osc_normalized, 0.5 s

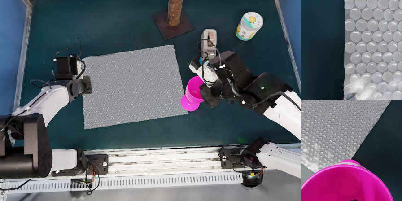R 223 -129 159, 36 32 -87, 66 -76 0, 0. L 312 309 15, 43 3 -90, 8 -100 0, 8. Camera -23 49 831, 30 -1 -95, -4 -100 0

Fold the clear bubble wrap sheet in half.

[0.001, 0.004, 0.001, -0.002, -0.005, 0.009, 1.00, -0.021, 0.168, 0.137, 0.006, 0.014, 0.003, 1.00]
